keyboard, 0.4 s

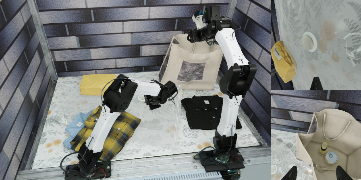R 308 487 1024, -23 57 79, 96 -1 29, 57. L 65 804 874, -33 68 66, 29 74 -61, 0. Camera 874, 0 64 77, 100 0 0

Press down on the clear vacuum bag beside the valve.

R> a41 f4 s31 k4 q2 l1
